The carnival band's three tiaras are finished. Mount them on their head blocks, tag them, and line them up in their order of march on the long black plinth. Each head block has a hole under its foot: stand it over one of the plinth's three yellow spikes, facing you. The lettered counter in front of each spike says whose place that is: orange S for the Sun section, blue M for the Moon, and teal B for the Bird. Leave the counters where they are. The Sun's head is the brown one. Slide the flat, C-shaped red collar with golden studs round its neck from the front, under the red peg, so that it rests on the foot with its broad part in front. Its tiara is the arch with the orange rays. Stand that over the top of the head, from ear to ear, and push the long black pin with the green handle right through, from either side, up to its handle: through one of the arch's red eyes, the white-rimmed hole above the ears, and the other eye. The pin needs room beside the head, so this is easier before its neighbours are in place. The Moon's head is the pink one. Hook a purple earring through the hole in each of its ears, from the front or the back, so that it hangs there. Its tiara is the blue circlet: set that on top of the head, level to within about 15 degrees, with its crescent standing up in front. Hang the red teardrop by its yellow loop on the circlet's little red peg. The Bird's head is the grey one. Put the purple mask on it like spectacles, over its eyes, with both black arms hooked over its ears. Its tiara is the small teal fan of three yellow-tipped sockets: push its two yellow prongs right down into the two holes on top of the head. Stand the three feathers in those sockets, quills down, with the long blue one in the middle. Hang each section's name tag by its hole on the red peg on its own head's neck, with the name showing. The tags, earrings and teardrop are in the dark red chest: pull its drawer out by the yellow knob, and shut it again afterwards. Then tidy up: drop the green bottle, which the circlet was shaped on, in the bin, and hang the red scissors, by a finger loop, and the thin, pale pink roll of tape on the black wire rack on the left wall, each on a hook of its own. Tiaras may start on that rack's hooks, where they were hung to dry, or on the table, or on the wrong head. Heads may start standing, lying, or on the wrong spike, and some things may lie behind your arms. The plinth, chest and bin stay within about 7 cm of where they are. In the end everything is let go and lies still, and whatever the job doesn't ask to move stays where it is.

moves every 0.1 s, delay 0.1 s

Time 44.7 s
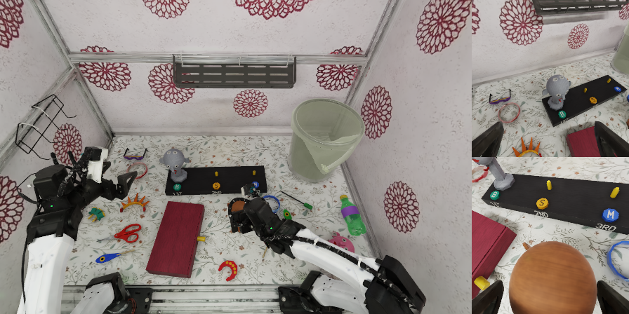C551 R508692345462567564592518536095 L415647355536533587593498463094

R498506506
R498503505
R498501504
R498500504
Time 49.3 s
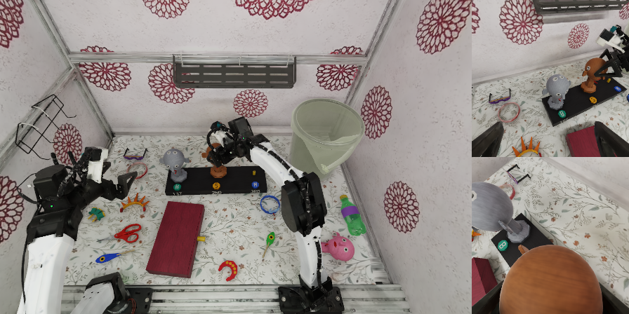C551 R482679400439570537566518573084 L415647355536534587593498463094

R493483498503497504490
R493483498503497504490
R493483499503497503490
R495485499503498503490
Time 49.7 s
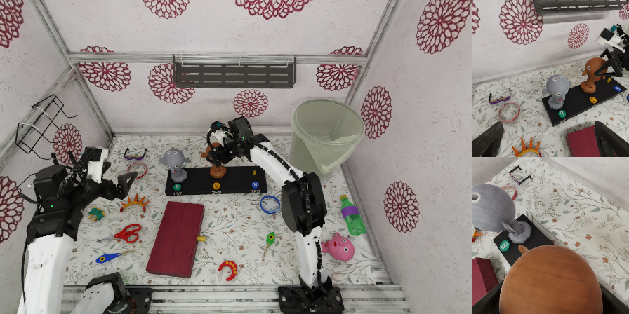C551 R481677400437569537564519574084 L415647355536534587593498463094

R496490499
R498496498
R499497498
R500497499
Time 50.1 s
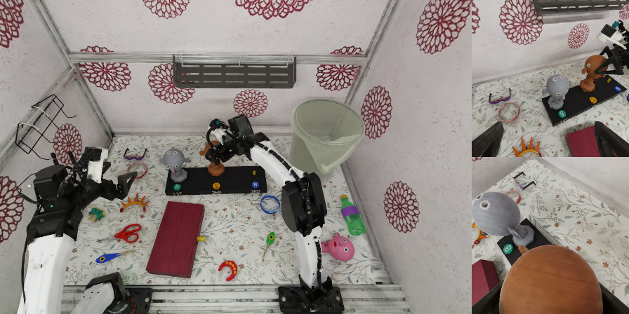C551 R480676400436567537563519575084 L415647355536534587593498463094

R500497499
R500497499
R500497499
R501498499
R501498499
R501497499
R500496500
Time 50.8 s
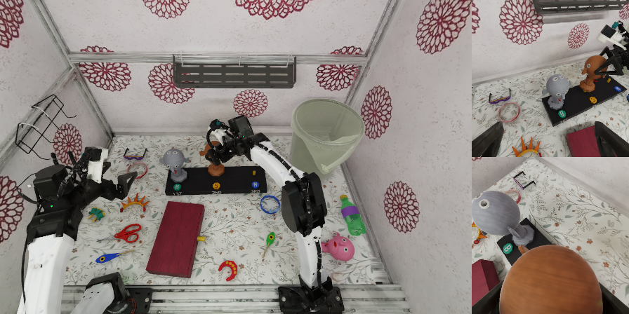C551 R481676400436567537563519575084 L415647355536534587593498463094

R501496500
R501498500
hold
hold
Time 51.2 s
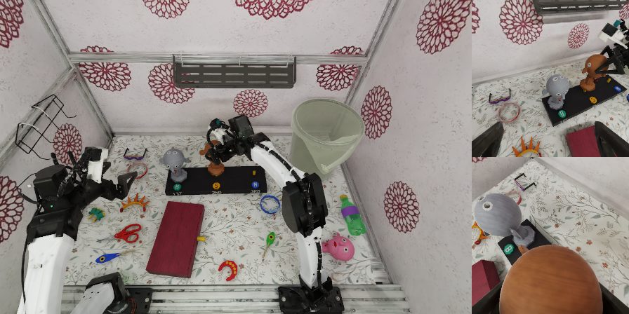C551 R481675399436567538563518575084 L415647355536534587593498463094

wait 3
R499505500501499499490
R497509500
R498512500
R498513500
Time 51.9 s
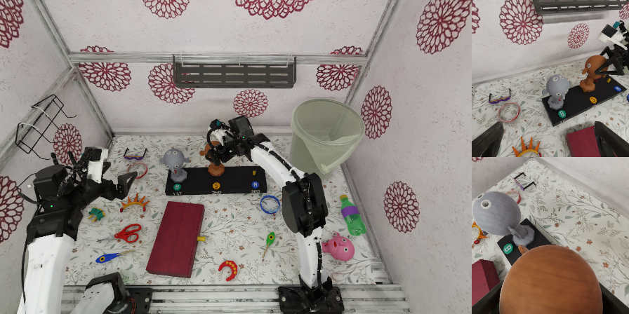C551 R481677399436567537563519575084 L415647355536534587593498463094

R498512500
R497510501
R497509501
R497509502503499500490
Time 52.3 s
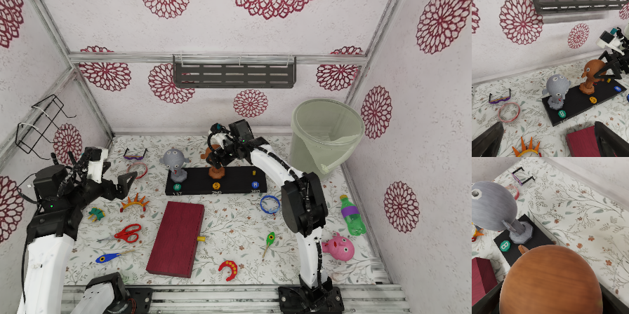C551 R481681399436567537563519575084 L415647355536534587593498463094

R497507502
R497507501
R498507500
R498510500
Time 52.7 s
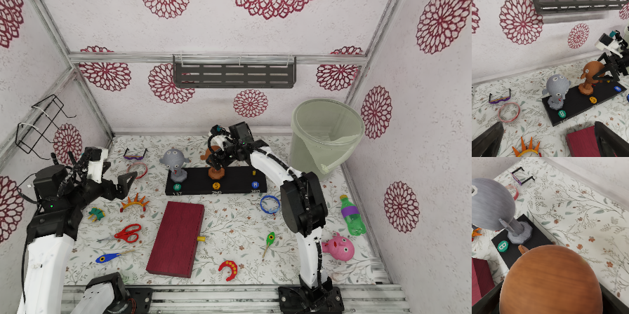C551 R481683399435566538563518576084 L415647355536534587593498463094

R499510500500499499490
R499508500
R498507500
R498507500
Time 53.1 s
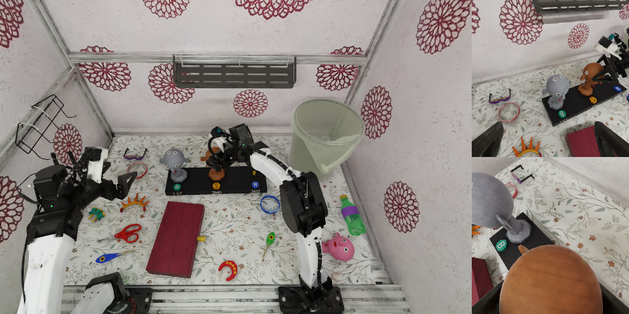C551 R481684399435566538563518576084 L415647355536534587593498463094

R499506500
R499506500
R499506500
R499506500
R499505500
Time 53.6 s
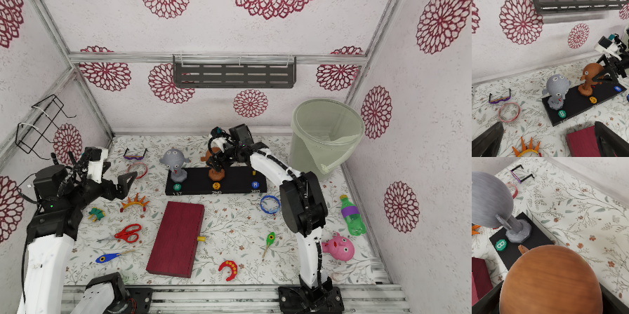C551 R481684399435566538563518576084 L415647355536534587593498463094

R499505500
R499505500
R499505500
R499505500
R500505500
R500505501
R500504501
R500504501
R500504501
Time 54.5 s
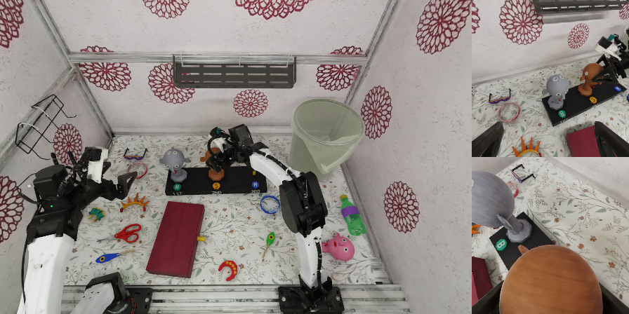C551 R480685399435566537562517576084 L415647355536534587593498463094

R500502501
hold
hold
hold
R500499500500501500514
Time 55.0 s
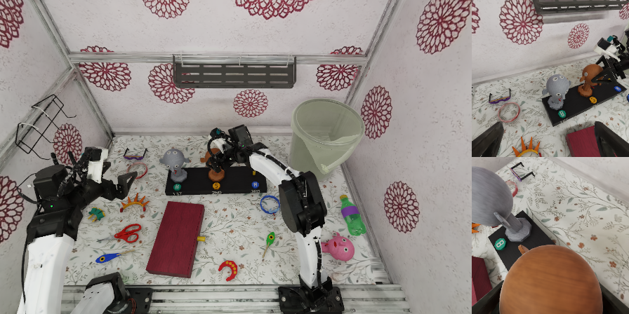C551 R480686399435567537562518576084 L415647355536534587593498463094

R500499500500501500513
R501500500500501500510
R502502498
R502503498
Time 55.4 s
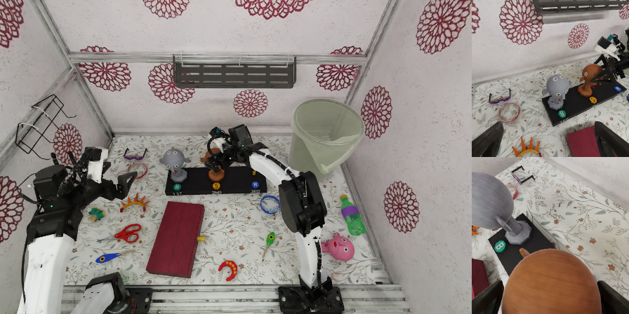C551 R480685400435565538562517577095 L415647355536534587593498463094

R502503497
R502503497
R502503497
R502503497
R502502497
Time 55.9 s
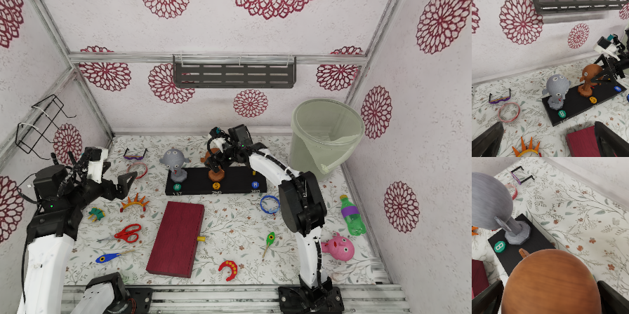C551 R480685400435566539562517576095 L415647355536534587593498463094

R502502497
R502502498
R501501499
hold
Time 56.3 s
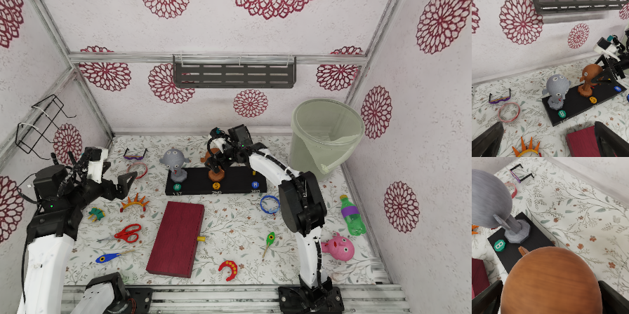C551 R480685399436566538563517576095 L415647355536534587593498463094

hold
hold
R506496496 L507512493493500504500
R512491493500499499500 L514524486486500508500
R512489494 L513523486486500508500
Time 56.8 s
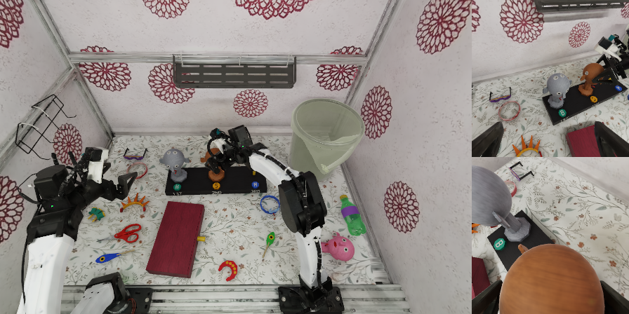C551 R481687398437568536563518576095 L417650354535539585593498463094

R511481495 L515522482486500510500
R513478496 L517520480487500511500
R514481495 L521518480488501511500
R516480493 L522518479489500511500
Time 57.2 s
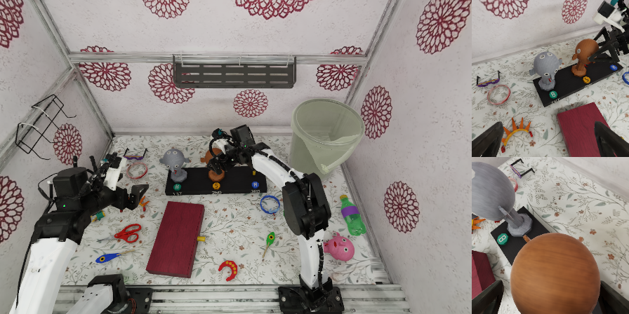C551 R484683396437568537563517575095 L425658348536554577590501457094

R517479491502499501500 L521518480488498510500
R519477490 L523518479488498509500
R524473488504500502500 L522517480489497509500
R528471486505502503500 L522517481489497508500
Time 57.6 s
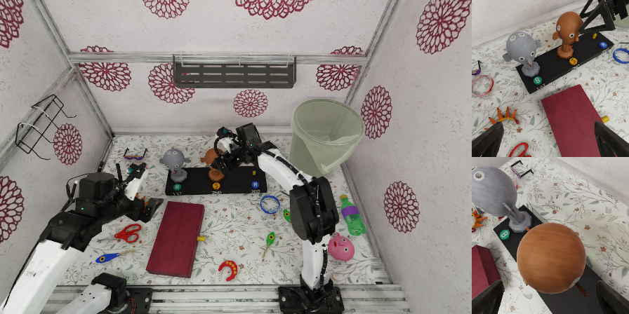C551 R489678393438568539564517575095 L436664340535565568587504451094

R531471484505503503500 L523517482489497508500
R522475490505501503500 L513512489492496506500
R521476491506502503500 L514512489492496506491
R524479489506502503500 L517513486492497506491
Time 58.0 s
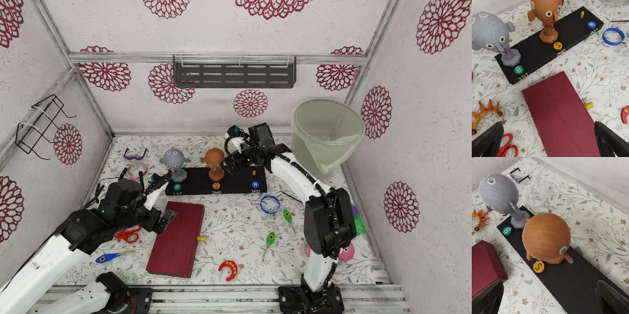C551 R498671389439566544567515572095 L444670335532574559585505448091

R529479485506504502500 L526513481491500507495
R524476491508503503500 L520511486492499506500
R524475492509503503500 L518511487492498507500
R526478491509504503500 L519512485492499507500
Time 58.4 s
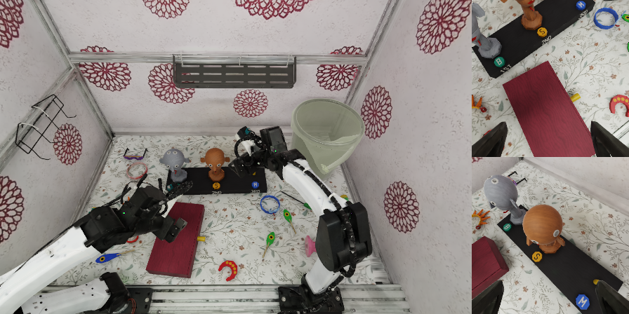C551 R506666383440563549571513569095 L454674329530581550582505443086

R531480489509505503500 L526515481490501508500
R524480493509504503500 L519513485492500507500
R524478493510504503500 L519514485492499507491
R525480491510505503500 L520514483491500508491
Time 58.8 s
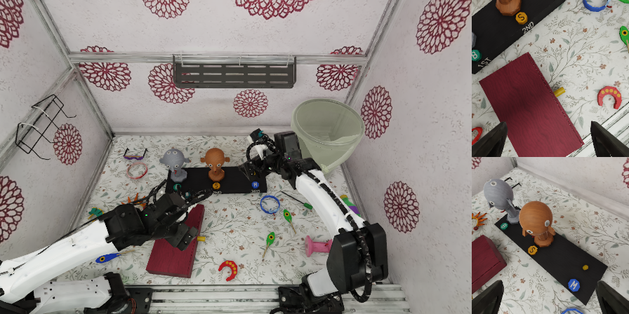C551 R515662378442560556575511565095 L463679323527587541579504439082

R531482488510506503500 L526516479490502509495
R524482491509504502500 L519514484492501508500
R524480492510504502500 L518516483491501508500
R525482491510504502500 L520517480490502508500
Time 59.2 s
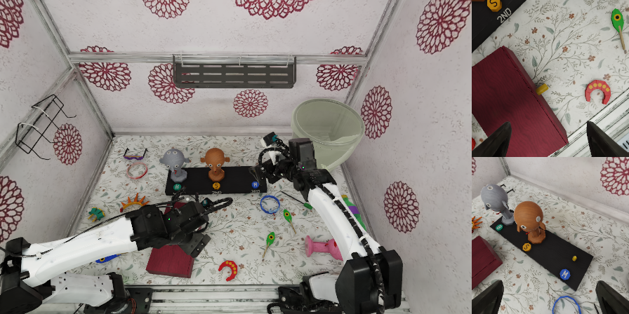C551 R525658373446555564579509560095 L471684318522592533577505436077

R531484486510505502500 L527520476488504509500
R523484490509503502500 L519517479489503508500
R522482490509503502500 L517519480489503509500
R523483489509503502500 L518520479488503509500
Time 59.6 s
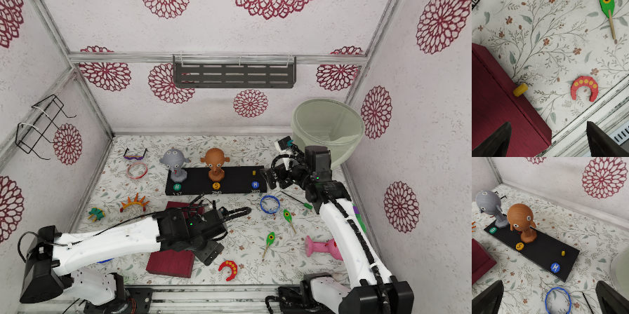C551 R534655368450550571584506555095 L480689312518596523573503432077

R530484486509505502500 L523525476487504511500
R521485489508503502500 L515522479489504510500
R519485490507502502500 L511523481489503510500
R518489491506502501500 L508521483490503509500
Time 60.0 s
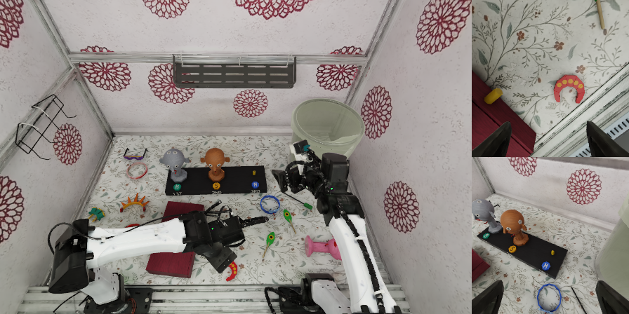C551 R543650363454543578587504549095 L488696307512598513570501428077

R521490491505503501500 L510522484490503509500
R518490490505502501500 L508522483491503509500
R513492492504501501500 L505518485492503508500
R510495494503500501500 L503515488494502507500
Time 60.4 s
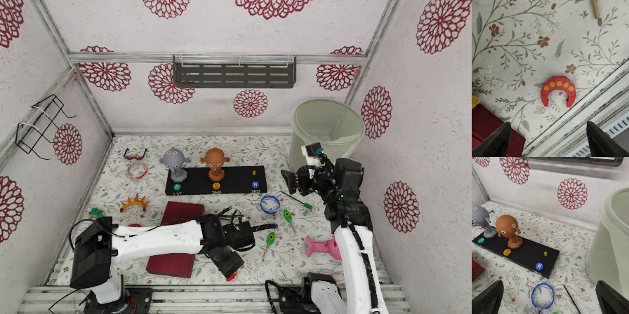C551 R550647360459538583590502543095 L493702304507600506567499426077

R508497496502500500500 L500513491495502507500
R508497497502500500500 L498512493496501507500
R507497498503501500500 L498511493496501507500
R507497498 L498511493496501507500
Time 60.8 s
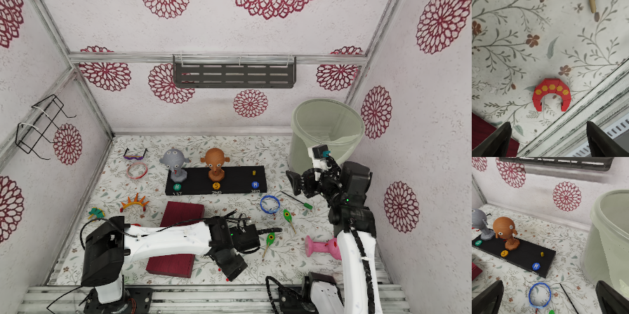C551 R553646358461536585591502541095 L495705303505600503567499426077

R507496498503501500500 L498511493496502507500
R507495500 L496511493496502507500
R504496500 L495508494497501506500
R502497501 L494506494497501505500
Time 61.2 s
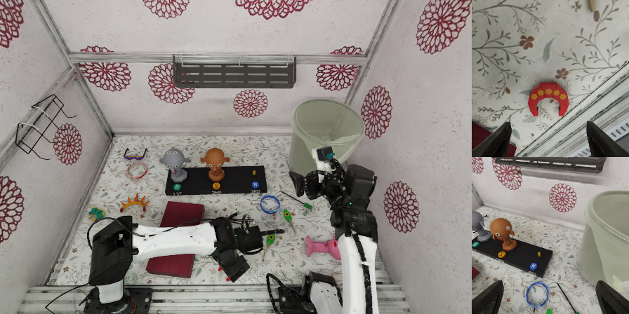C551 R555645357463535586592502539095 L496707303504600502567499425077

R500498502 L494504495498501505500
R500498502 L494504495498501505500
R501498502 L493504495498501505500
R501498502 L493504495498501505500
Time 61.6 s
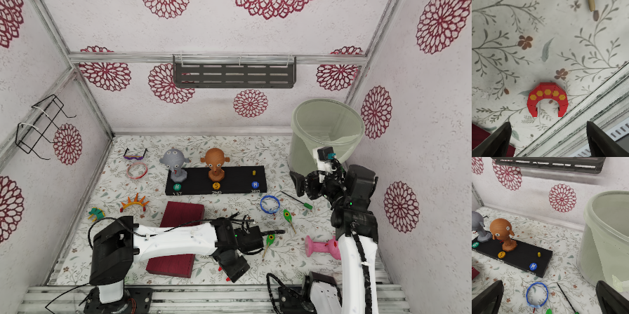C551 R555645357463535586592502539095 L496707303504600502566499425077

R501498502 L493504495498501505500
R500498502 L494503496498501505500
R500498502 L495502498499501503500
R500497501 L497500499
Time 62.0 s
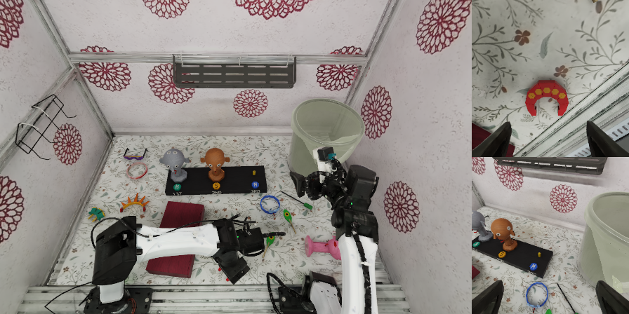C551 R555645357462534586592501540095 L495708302500600500566500425077

R501497501 L498500500
R501497501
R501497501
R500497501
